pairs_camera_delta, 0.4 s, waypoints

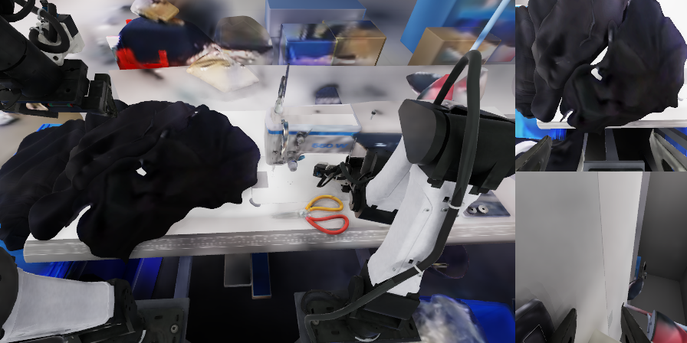R 272 -20 730, 9 -40 91, 6 -91 -40, 38. L -293 -101 412, -4 23 97, 100 -1 5, 92. Camera 565, 2 -65 -76

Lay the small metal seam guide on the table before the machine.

R: position x=+12 y=+41 z=-22 rotation rx=-6.7 ry=-0.2 rz=+0.9 grip=+1 | L: position x=+0 y=+0 z=+0
